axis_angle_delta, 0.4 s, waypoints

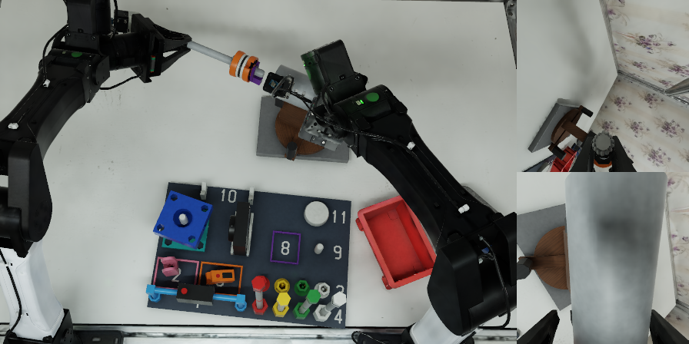R 408 -144 154, 52 2 -85, 80 -36 48, 79. L 526 111 156, 45 -78 -44, 48 -21 85, 13. Camera -23 -23 990, 34 0 -94, 1 -100 1

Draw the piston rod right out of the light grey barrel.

right position: -1.5 0.1 3.3; rotation: 0.33 -0.94 0.00 1.6; gripper: 8.0
left gripper: 0.0
